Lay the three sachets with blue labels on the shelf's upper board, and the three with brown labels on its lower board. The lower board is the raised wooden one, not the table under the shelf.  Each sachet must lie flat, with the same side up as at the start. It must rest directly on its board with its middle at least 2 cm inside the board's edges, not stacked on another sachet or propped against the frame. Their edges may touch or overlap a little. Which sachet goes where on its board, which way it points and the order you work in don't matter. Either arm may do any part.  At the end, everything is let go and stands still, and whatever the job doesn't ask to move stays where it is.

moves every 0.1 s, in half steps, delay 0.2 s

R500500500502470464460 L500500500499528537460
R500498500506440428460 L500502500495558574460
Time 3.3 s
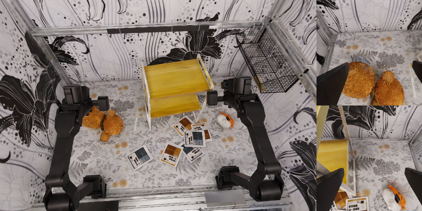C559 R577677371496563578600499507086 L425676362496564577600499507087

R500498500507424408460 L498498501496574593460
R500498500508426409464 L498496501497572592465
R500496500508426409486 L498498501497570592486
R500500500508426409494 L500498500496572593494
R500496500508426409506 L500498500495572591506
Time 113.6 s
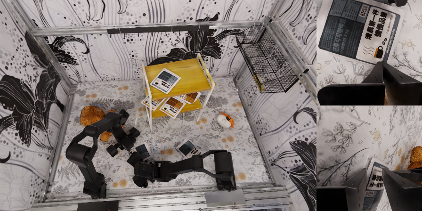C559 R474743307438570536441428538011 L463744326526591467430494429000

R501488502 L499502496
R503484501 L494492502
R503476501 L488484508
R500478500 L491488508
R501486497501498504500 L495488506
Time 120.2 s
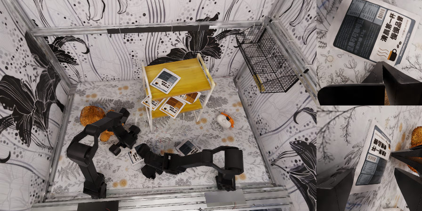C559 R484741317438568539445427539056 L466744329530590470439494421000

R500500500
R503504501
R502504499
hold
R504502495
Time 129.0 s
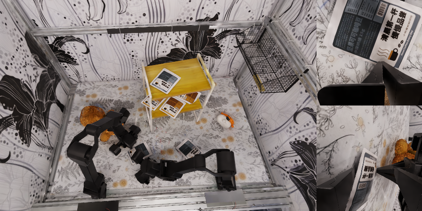C559 R474738313429556543454417531057 L466744329530590470439494421000

R498500504
R498498504
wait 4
R499500503501500502460 L502498499
R498500501501500502460 L500494500
R499500503499500503460 L501494497
R499500503500500500478 L499496496
R501502504500502500495 L501496494
R498502504 L501496497
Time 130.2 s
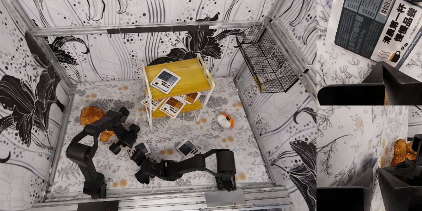C559 R474738313428555543454416531005 L466743330530591471439495421000

R503494501 L499488503
R504484499 L494482509
R507476495502496503496 L492474513
R510476493505492507496 L492472513
R512478489505488507496 L492472513
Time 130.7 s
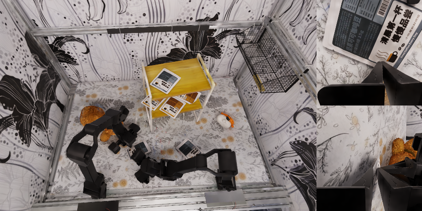C559 R474735314428553544456416530004 L465740331530590469439493421000

R510486493505492504496 L494478512
R507494493502494503496 L497488507
R504494495 L501496504
R505494497501496502496
R505496497503496501496
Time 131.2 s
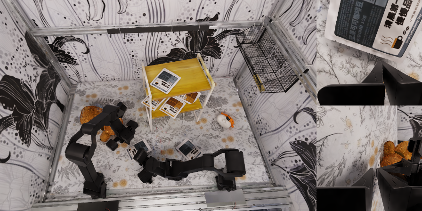C559 R475730312423548541458413525004 L463737332530590469439493421000

R505498497503496501496
R505496497501496502497
R505494497501496502497
R505496497501496502497
R505494497502496503497
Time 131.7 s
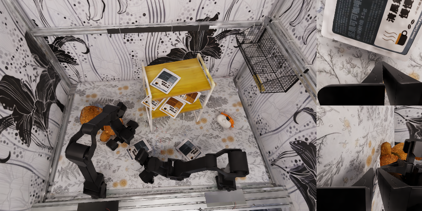C559 R476728312421547540459412522004 L464736332530590469438494421000

R504496495
R504496495501496502497
R502500496
R502504499
R501506497
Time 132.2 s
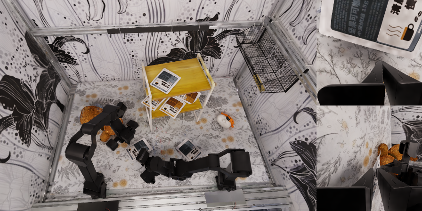C559 R477726311419545539460410520004 L464736332530590469438494421000

R502504499
R502506499
R502502499
hold
hold
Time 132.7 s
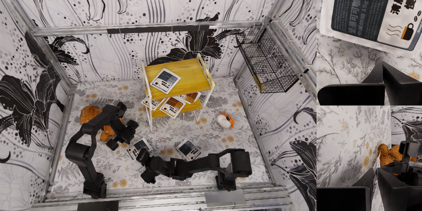C559 R477727311419545538460411520004 L464736332530590469438494421000

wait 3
R502498499
R502490499501500497497
R506484498501498494497
R509474496501498494497
R514464493500496493497
R522460492500496490497
R527456494502496489497
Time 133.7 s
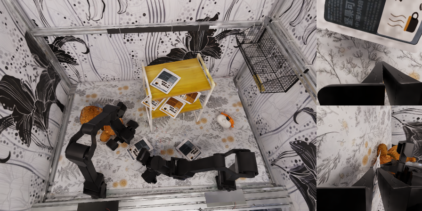C559 R479722311421548538456412519004 L464736332530590469438494421000

R534450493504496488497
R541448489503494486497
R548450489501494487497
R555454489501494487497
R557454488502494489497
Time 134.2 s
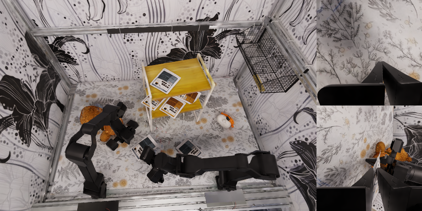C559 R487711309424555535447417516004 L464736332530590469438494421000

R558458489502494489497
R558466489500496490497
R554470490502496492497
R546478493502498492497
R535484495501498494497
